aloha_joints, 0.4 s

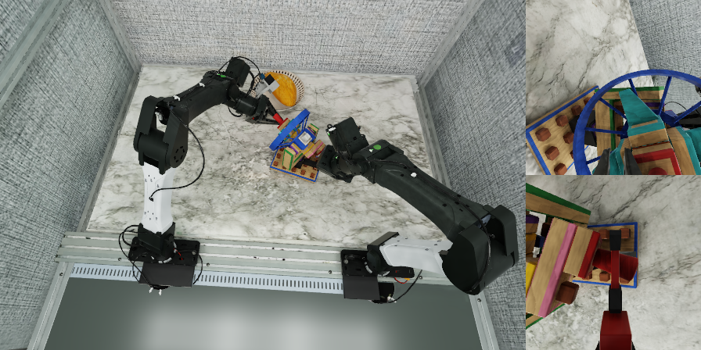R joints 33 69 50 -43 3 54, 246 -148 134, 41 22 -88, -28 -89 -35, 8. L joints -21 122 97 -39 60 -9, 388 -5 153, -12 -88 -46, -38 -38 84, 10. Camera -173 11 865, 46 3 -89, 6 -100 0
[-0.368, 2.129, 1.686, -0.688, 1.048, -0.158, 0.11, 0.584, 1.210, 0.873, -0.745, 0.045, 0.950, 0.08]

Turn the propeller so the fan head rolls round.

[-0.390, 2.109, 1.766, -0.743, 1.031, 0.409, 0.11, 0.584, 1.210, 0.873, -0.745, 0.045, 0.950, 0.00]
